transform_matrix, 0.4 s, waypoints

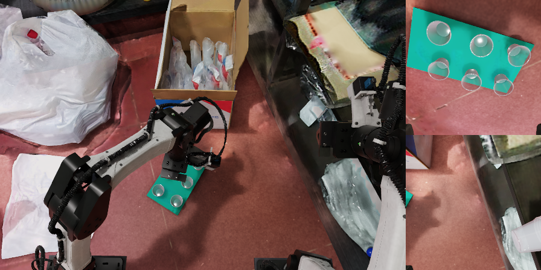R 272 -324 466, 50 -1 -87, 1 -100 1, 94. L 293 34 206, -1 1 -100, -98 20 1, 93. Camera 17 -36 1055, 39 1 -92, 1 -100 0
right matrix: 0.867 0.014 0.498 0.272 0.019 -1.000 -0.005 -0.324 0.498 0.014 -0.867 0.466; gripper: 0.094
left matrix: -0.195 -0.981 -0.012 0.293 -0.981 0.195 0.014 0.034 -0.011 0.014 -1.000 0.206; gripper: 0.093

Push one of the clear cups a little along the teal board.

done
